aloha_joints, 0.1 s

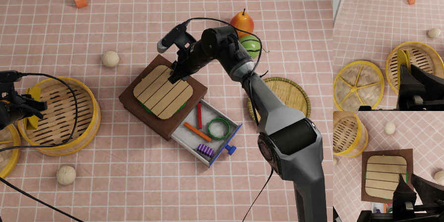R joints 24 129 -118 18 65 -29, 468 -29 118, 18 38 -91, 74 -66 -13, 25. L joints 14 90 -58 -17 30 25, 392 365 130, 54 1 -84, 2 -100 0, 17. Camera 16 7 941, 38 0 -93, -5 -100 -2
[0.249, 1.572, -1.014, -0.292, 0.523, 0.437, 0.17, 0.416, 2.259, -2.064, 0.319, 1.127, -0.502, 0.25]

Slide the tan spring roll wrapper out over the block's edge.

[0.253, 1.608, -0.958, -0.336, 0.436, 0.489, 0.12, 0.418, 2.264, -2.020, 0.326, 1.082, -0.515, 0.24]
